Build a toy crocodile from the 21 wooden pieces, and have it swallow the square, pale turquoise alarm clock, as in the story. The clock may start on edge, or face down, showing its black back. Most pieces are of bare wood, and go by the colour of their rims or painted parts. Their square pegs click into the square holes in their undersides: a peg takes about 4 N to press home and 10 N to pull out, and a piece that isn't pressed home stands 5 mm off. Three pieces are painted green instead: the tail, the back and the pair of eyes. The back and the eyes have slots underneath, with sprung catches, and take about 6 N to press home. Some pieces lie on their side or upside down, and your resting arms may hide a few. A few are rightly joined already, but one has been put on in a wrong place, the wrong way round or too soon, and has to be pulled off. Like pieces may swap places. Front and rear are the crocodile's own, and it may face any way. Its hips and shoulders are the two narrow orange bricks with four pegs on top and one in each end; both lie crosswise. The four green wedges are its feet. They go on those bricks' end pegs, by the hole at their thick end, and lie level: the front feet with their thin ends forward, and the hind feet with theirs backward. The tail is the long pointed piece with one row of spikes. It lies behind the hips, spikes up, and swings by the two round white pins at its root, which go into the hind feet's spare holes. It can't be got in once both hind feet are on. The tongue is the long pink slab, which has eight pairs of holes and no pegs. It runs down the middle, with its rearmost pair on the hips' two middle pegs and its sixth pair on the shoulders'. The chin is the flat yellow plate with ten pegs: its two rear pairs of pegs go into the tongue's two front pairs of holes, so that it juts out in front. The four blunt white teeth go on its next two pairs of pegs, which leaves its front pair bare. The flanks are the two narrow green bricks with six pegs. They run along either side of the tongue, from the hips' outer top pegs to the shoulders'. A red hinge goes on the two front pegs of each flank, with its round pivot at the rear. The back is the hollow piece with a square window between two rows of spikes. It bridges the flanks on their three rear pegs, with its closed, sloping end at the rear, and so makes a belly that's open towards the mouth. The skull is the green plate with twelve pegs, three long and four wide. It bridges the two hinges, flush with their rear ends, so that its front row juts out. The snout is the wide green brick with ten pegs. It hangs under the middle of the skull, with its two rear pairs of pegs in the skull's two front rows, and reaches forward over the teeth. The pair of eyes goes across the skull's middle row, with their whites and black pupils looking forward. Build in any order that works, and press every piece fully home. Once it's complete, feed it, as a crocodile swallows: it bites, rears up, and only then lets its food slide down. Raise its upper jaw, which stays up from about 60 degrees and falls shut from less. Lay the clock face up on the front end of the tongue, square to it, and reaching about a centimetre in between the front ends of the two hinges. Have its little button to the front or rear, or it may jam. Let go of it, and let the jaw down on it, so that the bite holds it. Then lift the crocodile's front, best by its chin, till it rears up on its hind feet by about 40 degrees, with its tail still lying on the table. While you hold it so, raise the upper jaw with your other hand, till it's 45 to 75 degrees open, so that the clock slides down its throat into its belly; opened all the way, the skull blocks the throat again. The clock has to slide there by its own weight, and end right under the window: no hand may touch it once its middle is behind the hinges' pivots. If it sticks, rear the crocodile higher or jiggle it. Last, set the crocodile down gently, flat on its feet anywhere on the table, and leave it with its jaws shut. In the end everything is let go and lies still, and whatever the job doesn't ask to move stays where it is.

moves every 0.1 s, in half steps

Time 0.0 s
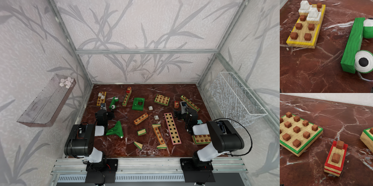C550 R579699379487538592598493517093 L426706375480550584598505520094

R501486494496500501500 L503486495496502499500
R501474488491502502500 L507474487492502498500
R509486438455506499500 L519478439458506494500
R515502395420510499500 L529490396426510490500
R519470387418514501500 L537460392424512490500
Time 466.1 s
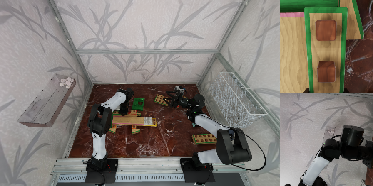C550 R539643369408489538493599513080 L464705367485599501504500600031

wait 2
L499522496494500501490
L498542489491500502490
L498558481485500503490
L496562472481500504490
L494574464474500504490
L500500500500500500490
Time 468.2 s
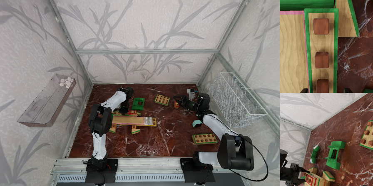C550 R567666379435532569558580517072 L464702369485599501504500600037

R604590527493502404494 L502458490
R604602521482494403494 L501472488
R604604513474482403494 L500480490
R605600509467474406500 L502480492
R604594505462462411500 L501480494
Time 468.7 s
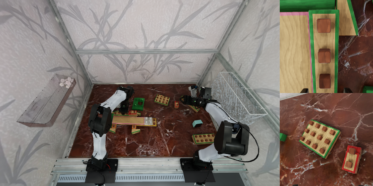C550 R585679388460567563591538517063 L464700368484599499505501600037

R601594498455454415500 L503480497
R599592491447444421495 L503482497
R596588484439438428495 L501486496
R593582490438436440494 L499492496
R591576497438436450500 L499494498
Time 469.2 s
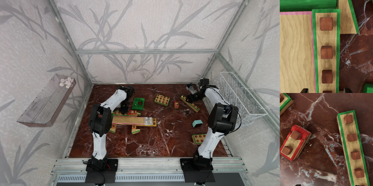C550 R602693397482592534591502542056 L465698367484599499505502600037

R575572506451450463500 L500494500
R556570514463464475500 L500494502
R528558496474480488500
R512544495484492496500
R502528484487498501500
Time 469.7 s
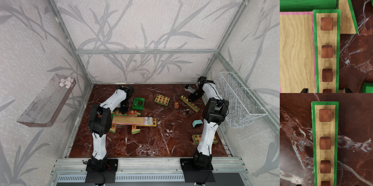C550 R610703404490598519582497557056 L465698367484599499505501600037

R501518486489500502500
R501518486489500502500
R501518486489500502500
R501518486489500502500
R502518484489500502500
R501516486491500502500
R501510488494500501500
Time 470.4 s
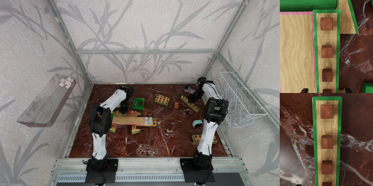C550 R610705403490598517582499557056 L465698367484599499505501600037

R500504492
R499502496
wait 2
R501510506502500499500
R501520515506500499500
R501538515506500499500
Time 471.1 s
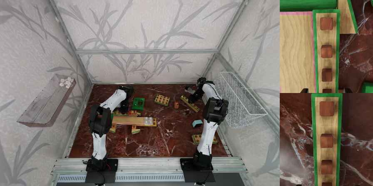C550 R611706403490598516582499557056 L465698367484599500505501600037

R499552514
R498554510
R498550510502500500500
R497540505
R495532503500500500500
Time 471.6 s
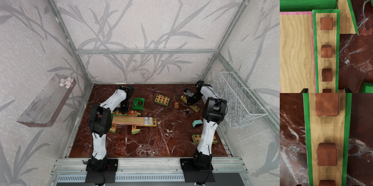C550 R611715402490598515582500557056 L465698367484599500505501600037

R496522501
R497514503
R499510506
R499510504
R497510503
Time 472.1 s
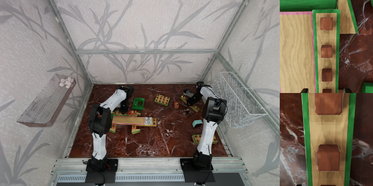C550 R611716402490598515582499557056 L465698367484599500505501600037

R497508503
R498508501
R500506500
R500504500
hold
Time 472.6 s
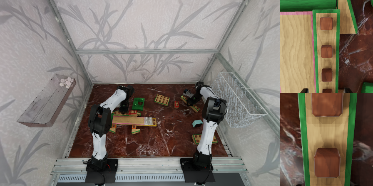C550 R611717403490598516582499557056 L465698367484599500505501600037

hold
hold
R500498500500500500460
R500498500500500500460
R500498500500500500464
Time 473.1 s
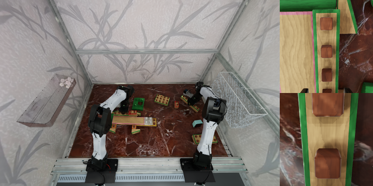C550 R611717402490598515582499557031 L465698367484599500505501600037

R500498500500500500471
R500498500500500500470
R500498500500500500470
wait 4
R500488500
R500478500
R495450488498500501490
R489424479496500501490
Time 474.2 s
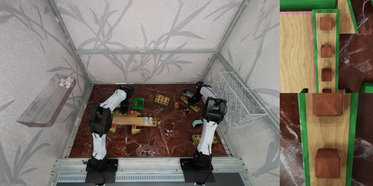C550 R611716401490599513582501557031 L465698367484599500505501600037

R471396466498492500490
R457368459504486499490
R433364447513464497490
R416374438517444496490
R401418414513426497490
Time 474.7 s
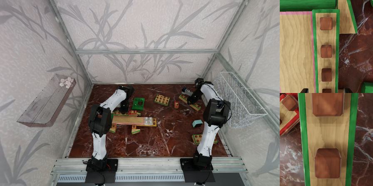C550 R600699392489599513572499569031 L465698367484599500505501600037

R396454405509416498490
R392476394504414499490
R392476395506414501490
R392470402509414504490
R392468402511416507490
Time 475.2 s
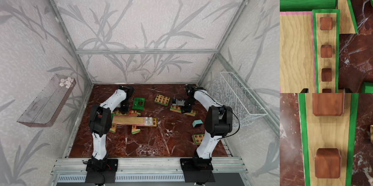C550 R579698369487599502528502596031 L465698367484599500505501600037

R393470400510416509490
R390474395508418508490
R389478397508418510490
R389480399506420510490
R390490412509430513490
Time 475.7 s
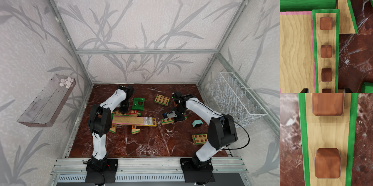C550 R557697348486599496475501597031 L465698367484599500505501600037

R389500422513438513490
R401532435513458515490
R409556449513474515490
R435572462509488514490
R454574470505496512490
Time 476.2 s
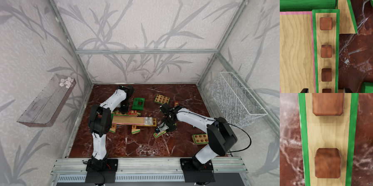C550 R542708333486599495450498587031 L465698367484599500505501600037

R471560483502500509490
R482550488499500506490
R490532491499500506490
R494524490497500505490
R495512488
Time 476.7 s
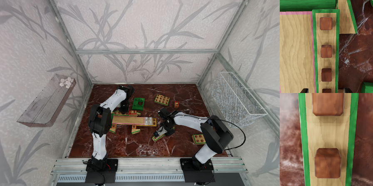C550 R541717330486599494450498586031 L465698367484599500505501600037

R497506487495500503490
R499504485
R499502487
R497502487
R497502487
R497502489
R497502487
R497502487
R497502489
R498500489
R499500494
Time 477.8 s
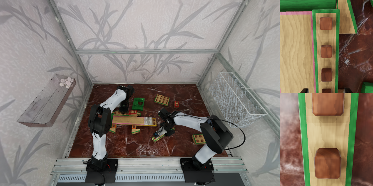C550 R541717329485599493450499587031 L465698367484599500505501600037

R499500496
hold
hold
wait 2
R500500502500500500522
R497502503500500498522
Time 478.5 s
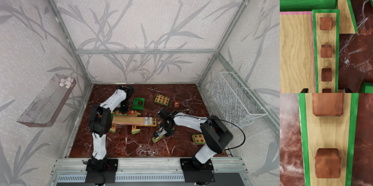C550 R541717329485599492450499587042 L465698367484599500505501600037

R497502503500500498520
R499502504
R501490506 L507484496500500500504
R501478506 L513468489
R508452502500506498500 L528440470494512501512
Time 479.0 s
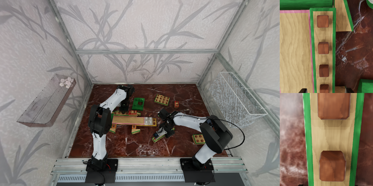C550 R541717328486599490450501586052 L466695368485599501505500600042

R514428501499510496500 L538420445485522503510
R529414507501532496500 L557428444484548500509
R544410513503552497500 L567446446484572496500
R563424519505576497500 L571476445484590496500
R574436526507590498500 L576492449485598494500
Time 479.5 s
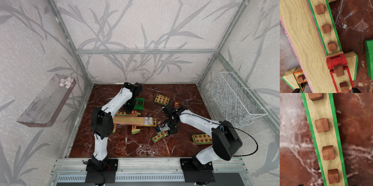C550 R546704330483598495474501596052 L479684362487599503540502592053

R577442531509596498500 L578498449485602494500
R581448532509598498500 L576500449485604494500
R584450529509598498500 L576502449485604494500
R584452527508598500500 L578502451487604493500
R584452527508598500500 L580502451489604493500
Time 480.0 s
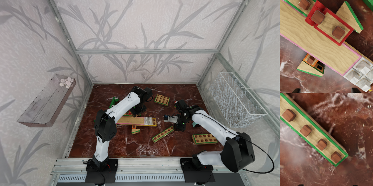C550 R560694337482598508534498594052 L493684352490599503586507550053

R584450529510598502500 L581500454490604491500
R585448533512598503500 L583500456490604491500
R584442537516598504500 L584502459492604492500
R583436541517598504500 L584508459491604494500
R583436541519598505500 L585518455490606498500
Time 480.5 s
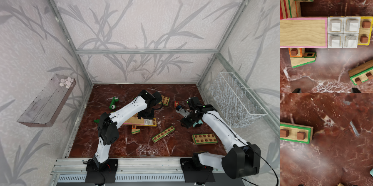C550 R576687342488597520582499557052 L508681343497600505599504489053

R585436539519598507500 L585522455490606500500
R585436539521598507500 L583522454490606500500
R584438537521590505500 L581520454490604498500
R580438536522584503500 L581518454492602498500
R565446530521560499500 L585528457495592497500
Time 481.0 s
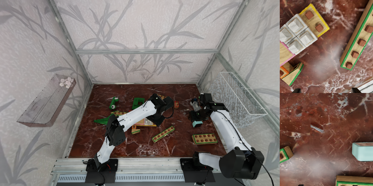C550 R591679348496595530600503506052 L524681336501600505574503433053

R552452525517540496500 L590536460495582497500
R535464519514522493500 L587570463494558499500
R527470517512514493500 L586596469494536499500
R521476513512508493500 L564614472491518502500
R521476513510506492500 L551620477491508504500
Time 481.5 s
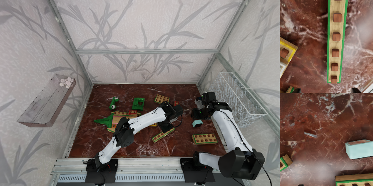C550 R594676349498594533600504494052 L536692330501600503551502414053

R521476513510506492500 L527600482490504506500
R519476515511506490500 L510578484490502508500
R516480512510504492500 L505550487491502504500
R512486509508504494500 L505536487491502502500
R506490508507502496500 L507532487491502502500
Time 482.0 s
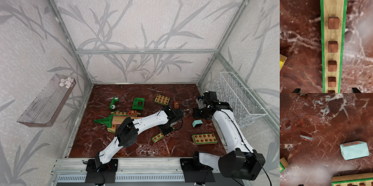C550 R596674349502594535600501492052 L538700329499600502550503414053

R504492507507500498500 L505532487493500502500
R502494507 L505532487493500502500
R499498504 L505530489493500502500
L505528489493502502500
L504520491
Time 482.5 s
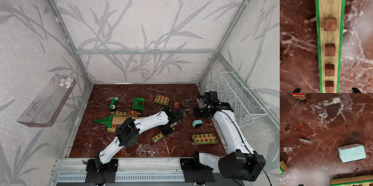C550 R597673350503593538600500492052 L538703328498600500550501413053

L501510494
hold
hold
hold
hold
L507508504501500496500
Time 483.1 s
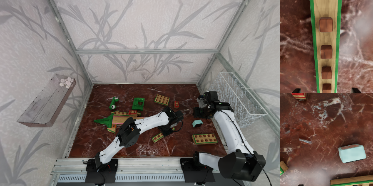C550 R597673350503593538600500492052 L539704328498600499550500413053

L515518508504498493500
L515532508504498493500
L513540507504498493500
L509538506503500495500
L507534504
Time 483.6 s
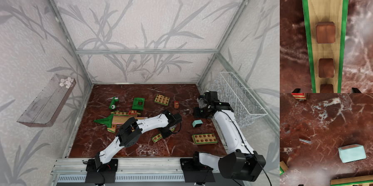C550 R597673350503593538600500492052 L539712328498600499550500413053

L505524503500500498500
L500518500
L501508502
L500506502
L503498503
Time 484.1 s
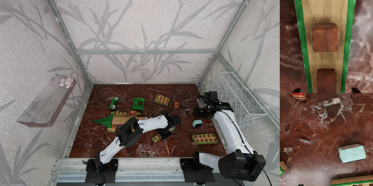C550 R597673350503593538600500492052 L538716327498600499550500413053

L503496503
L501496502
L501496502
L501496502
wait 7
L500496500500500500460
L502496500500500500460
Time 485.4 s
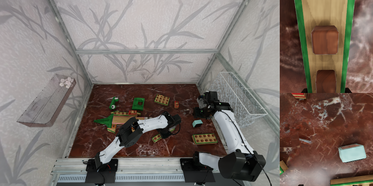C550 R597674350503593537600500492052 L538716327498600499550500413033

L502496500500500500465
L500498500500500500470
L500498500500500500470
L500498500500500500470
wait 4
L500490500
L500482500
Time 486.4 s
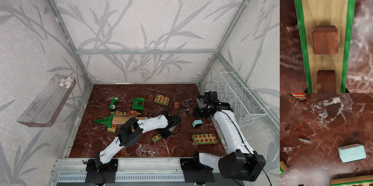C550 R597674350503593537600500492052 L538715327498600499550500413031

L490458500500504502490
L477440501500508502490
L446420503499520504490
L420402507500530502490
L394392520500536498490
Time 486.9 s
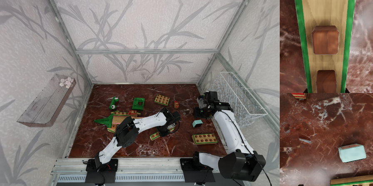C550 R597674350503593537600500492052 L533704328497600498542500409031

L378398528503540497490
L365430531503542497490
L361458530502546499490
L356482527502548500490
L359492530502550499490
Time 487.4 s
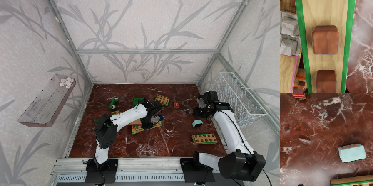C550 R597674350503593537600500492052 L505692335497600498523499403031

L361498532505552497490
L362500534505552495490
L364512535508550494490
L366520535507548496490
L381532531507538496490
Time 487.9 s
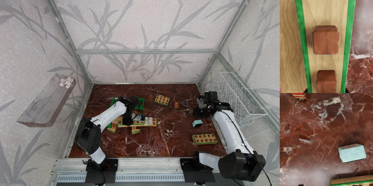C550 R597674350503593537600500492052 L477693341497600499503499400031

L396540528507530496490
L430542516505518497490
L457540508505510497490
L484530500502506499490
L493522494500502498490
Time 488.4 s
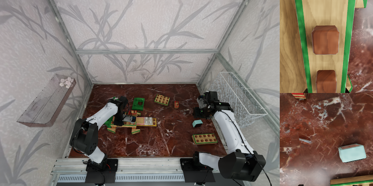C550 R597674350503593537600500492052 L462701344498600499496499400031

L495512495
L495510495
L496508493
L496508493
L496506493
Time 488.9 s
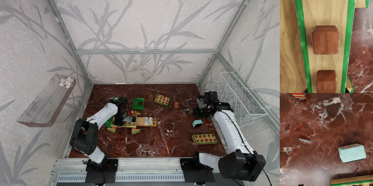C550 R597674350503593537600500492052 L462702344498600499496499400031

L496506493
L497504495
hold
hold
hold
